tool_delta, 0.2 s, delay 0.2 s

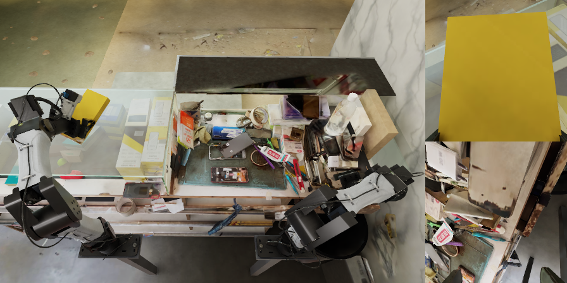R 444 783 338, -7 89 45, 26 45 -85, 68. L -462 667 553, 22 60 77, 91 17 -39, 86. Camera 938, 1 83 56, 100 -1 0

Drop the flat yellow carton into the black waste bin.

R473447478515500490501 L526560519480506514484
